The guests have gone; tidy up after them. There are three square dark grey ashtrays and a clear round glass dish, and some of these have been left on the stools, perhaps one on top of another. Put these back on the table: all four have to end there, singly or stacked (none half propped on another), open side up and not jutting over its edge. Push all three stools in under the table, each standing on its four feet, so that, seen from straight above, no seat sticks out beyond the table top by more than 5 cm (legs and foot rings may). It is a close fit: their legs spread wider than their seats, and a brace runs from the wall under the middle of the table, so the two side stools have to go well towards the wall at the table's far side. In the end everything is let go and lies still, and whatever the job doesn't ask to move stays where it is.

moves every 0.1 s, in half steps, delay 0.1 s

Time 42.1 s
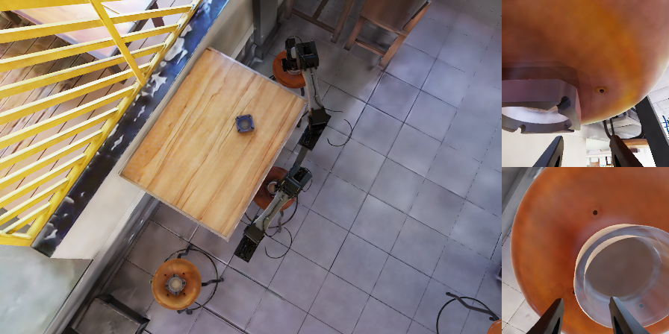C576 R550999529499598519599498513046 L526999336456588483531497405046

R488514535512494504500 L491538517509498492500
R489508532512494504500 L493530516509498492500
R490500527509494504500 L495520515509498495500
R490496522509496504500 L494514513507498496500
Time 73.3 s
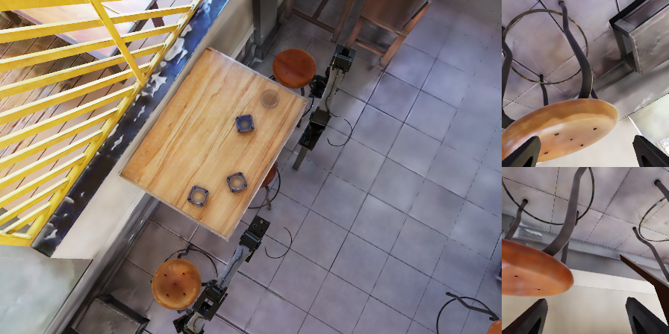C576 R580999491450586511474498403078 L408999185456588517418468453091

R484574551516558542500
R479540550515544537500
R470520539513532537500
R457498521506520538500
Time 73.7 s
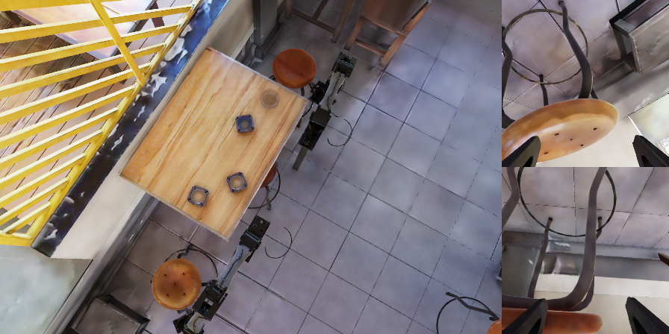C576 R585999497454584530452504413078 L408999185456588517418468453091

R449484507505512539500
R443476499502506538500
R442474493500504539500
R440476489497502539500
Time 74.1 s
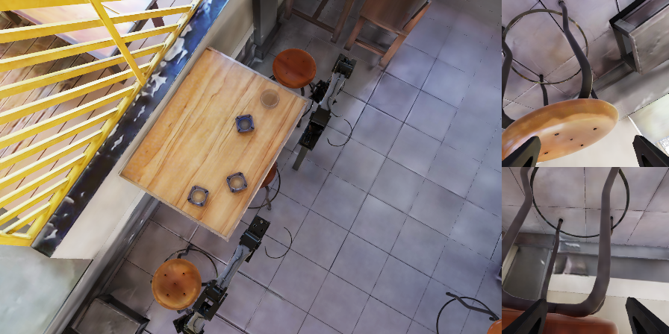C576 R587999500455583534448507415078 L408999185456588517418468453091

R439476487497502539500
R442478488498500536500
R448480487499498533500
R455480487499498529500
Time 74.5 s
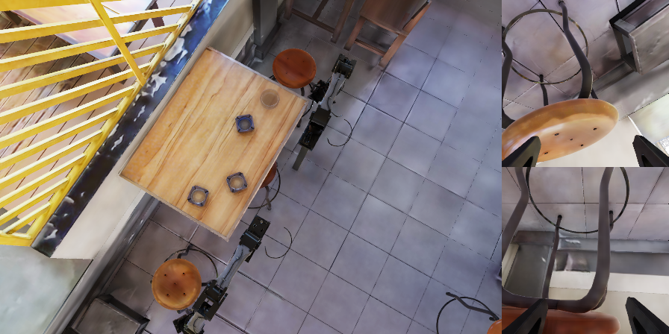C576 R584999499451580535446503416078 L408999185456588517418468453091

R462482490500498523500
R472484496503498517500
R478488499503496512500
R486492499502498508500
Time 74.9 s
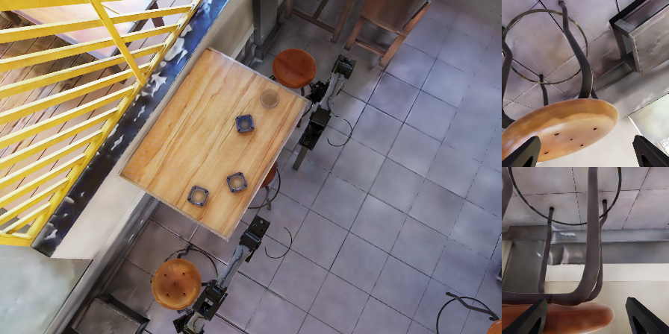C576 R581999498444576534446498416078 L408999185456588517418468453091

R494496501
hold
hold
hold
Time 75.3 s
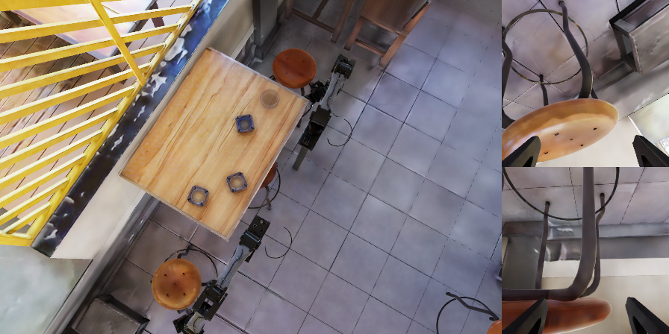C576 R579999498442574534446496416078 L408999185456588517418468453091

hold
R495512508
R489522513501498497500
R472546528
R463560543
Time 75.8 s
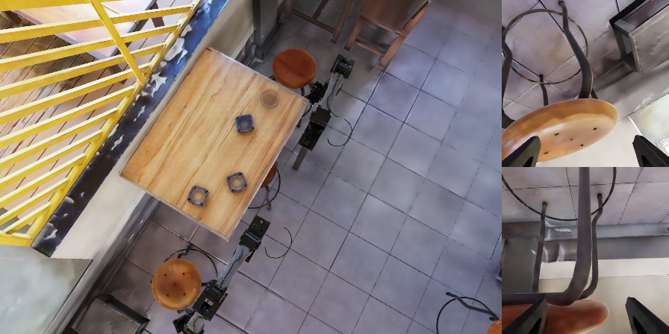C576 R576999498440574532448494415078 L408999185456588517418468453091

R466558548504500495500
R474550546506502494500
R492532545508506493500
R499518549512506493500
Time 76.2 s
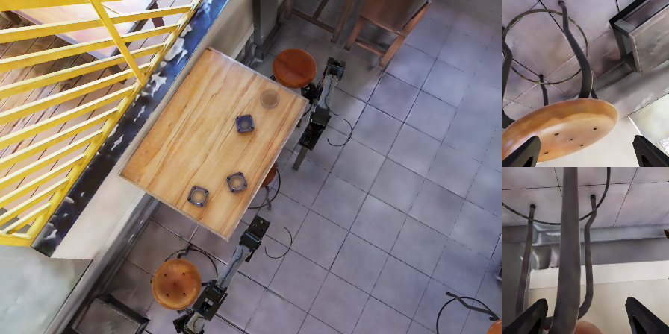C576 R568999499439574528449490415078 L408999185456588517418468453091

R507506547514504492500
R512500547514502492500
R515494545514500492500
R514494543514500492500
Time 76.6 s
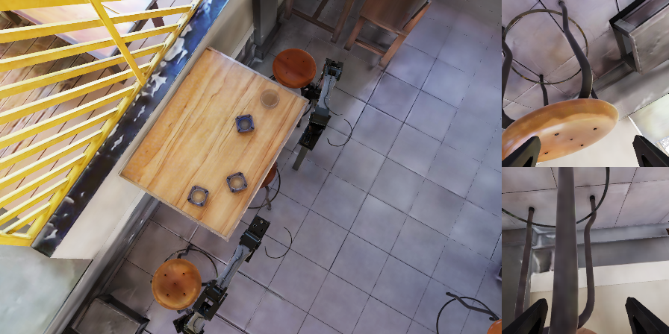C576 R567999500439574528448489415078 L408999185456588517418468453091

R515492540515500491500
R516492542515500491500
R514492538514500492500
R513492537515500494500
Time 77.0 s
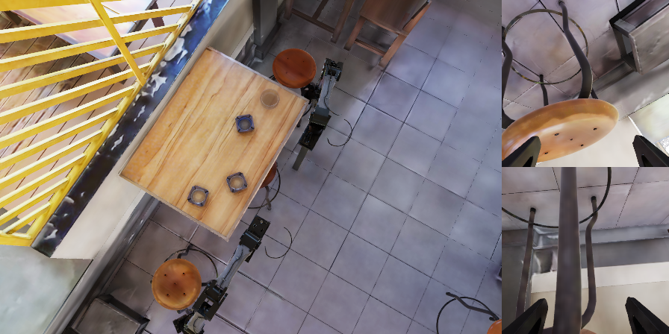C576 R568999500440575529447490416078 L408999185456588517418468453091

R510490532513500495500
R507490528512498497500
R506488526511498498500
R503488524512498500500
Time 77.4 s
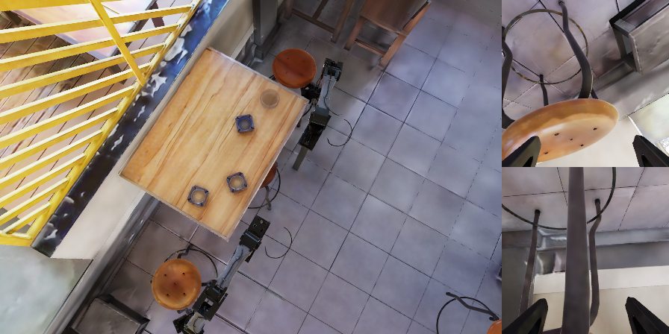C576 R569999501442576530447492416078 L408999185456588517418468453091

R502488522510498501500
R502488522510498501500
R502488520510498501500
R502488520510498501500
R501488518510498501500
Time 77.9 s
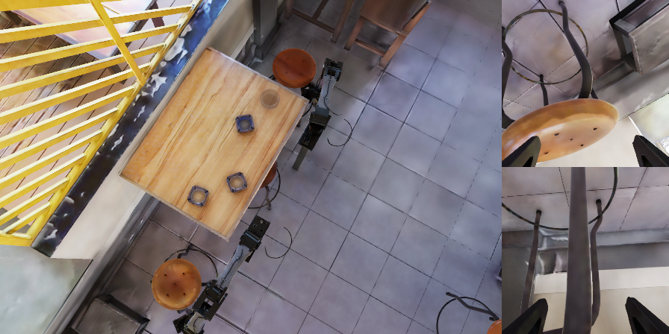C576 R569999502443576530446493416078 L408999185456588517418468453091

R501488518508498502500
R501488518508498502500
R500488516508498502500
R499490514507498500500
R499490510505498501500
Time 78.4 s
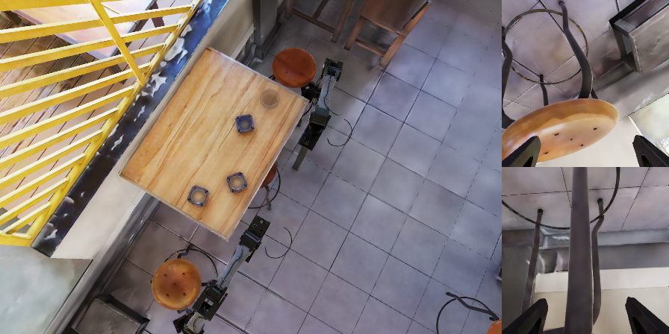C576 R569999503443576531446495416078 L408999185456588517418468453091

R498492508
R499492505
R499492505
R499492505
R499492505
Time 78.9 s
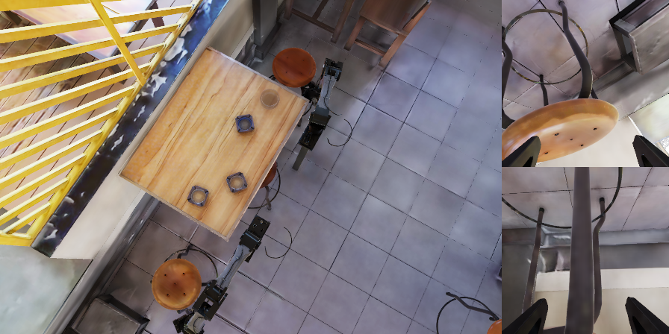C576 R569999503443576532447495416078 L408999185456588517418468453091

R499494505
R500494504
R500494504
R500496504
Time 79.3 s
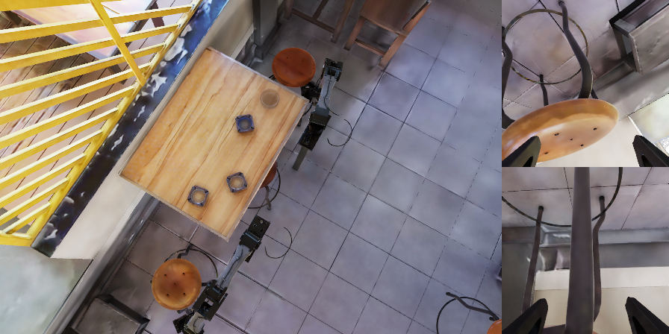C576 R569999503442575532447495415078 L408999185456588517418468453091

R500496504
R502496503
R502496503
R502496503
R500496504
R501496502
R502496503
R501496502
R501496502
R501498502500500500492
R501498502500500500492
R499500498497500499484
R494512485492502498484
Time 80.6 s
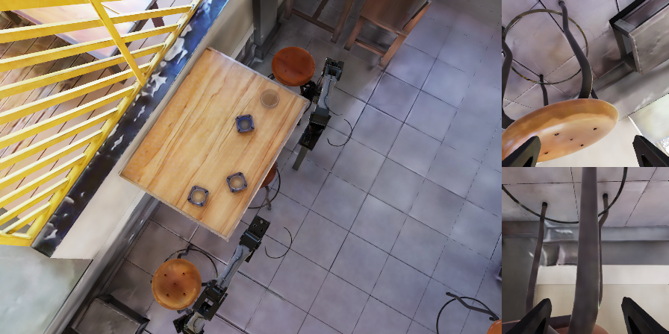C576 R570999508441572537448501414065 L408999185456588517418468453091

R491528466486502499484
R488536453481504500484
R487536452478504499484
R488536449478504499484
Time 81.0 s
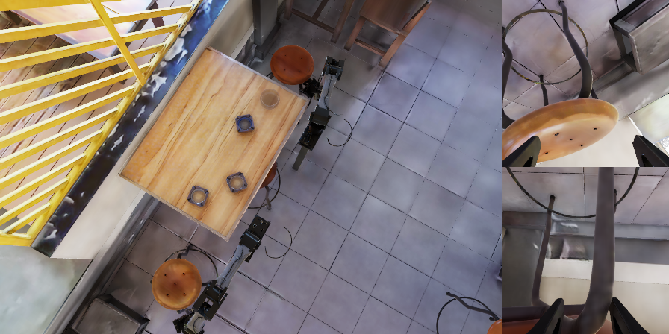C576 R570999511441571538449504414043 L408999185456588517418468453091

R495536452481504500484
R501534455481506500484
R502532457485504498484
R500532458488500496484
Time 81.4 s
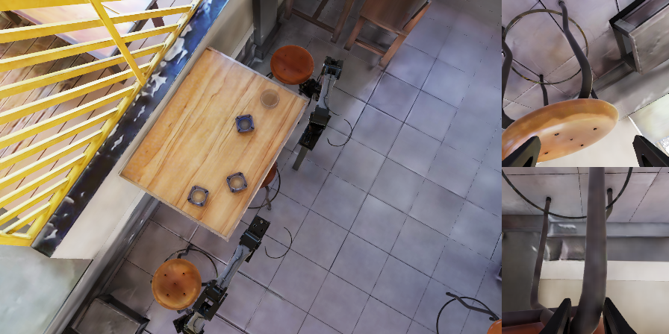C576 R569999510441572537447499415031 L408999185456588517418468453091

R501530460490498494492
R501530462491498496492
R499528456492498495492
R499528447492498495490
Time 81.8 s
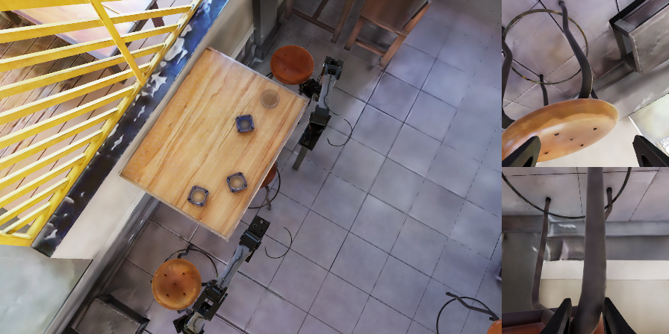C576 R569999510440571537446499416031 L408999185456588517418468453091

R500528437491496493490
R499528428491496493490
R498528419491496493490
R498528415491494493490
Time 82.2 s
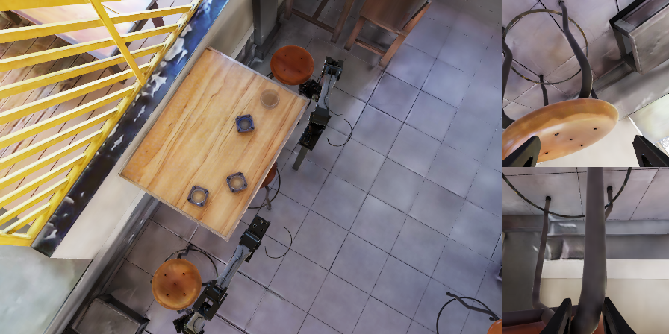C576 R569999508440570539445499416031 L408999185456588517418468453091

R498528410490494492490
R497528409489492490490
R496528407489492490490
R495526410489490490490
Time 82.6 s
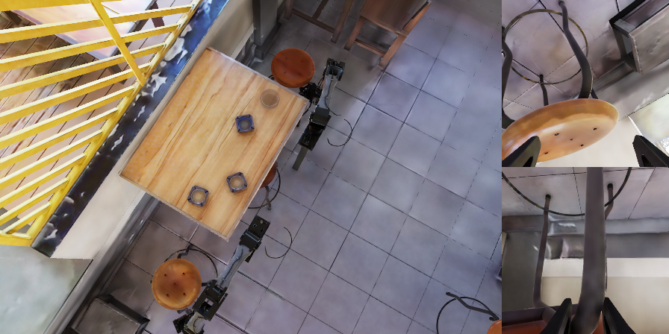C576 R570999503440569540444499417030 L408999185456588517418468453091

R495526410489490490490
R496526407488490488490
R494526408490488487490
R492526412488488488490
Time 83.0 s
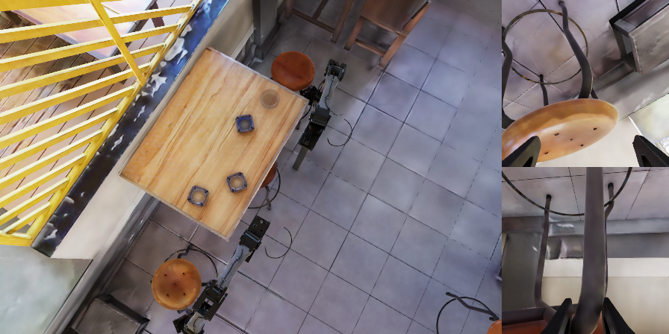C576 R570999498440569541443498418030 L408999185456588517418468453091

R493526418490488487490
R492526421490488487490
R492526421490488487490
R492526423490486487490
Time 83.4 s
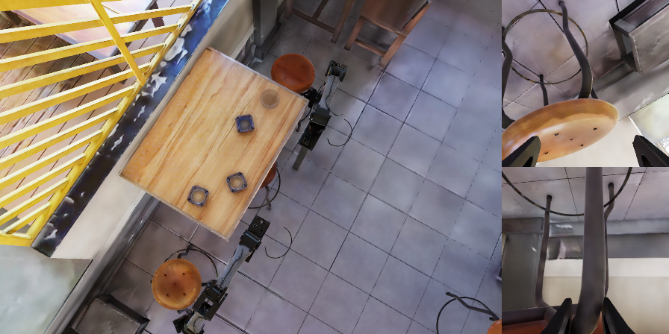C576 R570999495440569541442499418030 L408999185456588517418468453091

R493526425490486487490
R491526426490486487490
R492526428488486488490
R491526431490486487490
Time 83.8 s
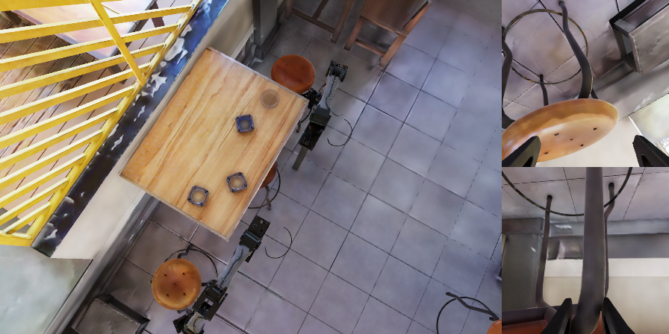C576 R570999493440569541443499418030 L408999185456588517418468453091

R492526435490486487490
R492526435488486488490
R492526435488488488490
R492526435488486488490
R492526435490486487490
R492526435490486487490
R492526435488488488490
R492526435490488487490
R492526435488486488490
R492526435488486488490
R493526437488486488490
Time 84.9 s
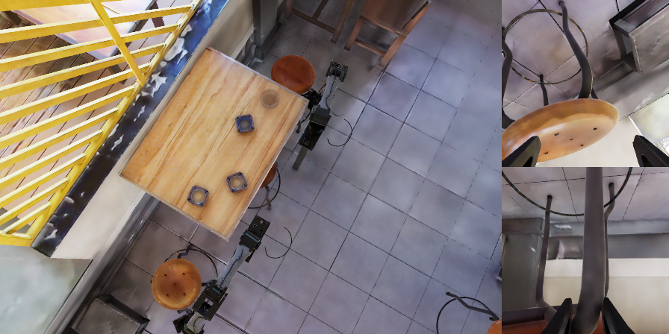C576 R570999493440569541442499418030 L408999185456588517418468453091

R500500500500500500490
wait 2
R499502494
R499500494499500498540
R499500494499500498540
R500496496497500499540
R503490505498502501524
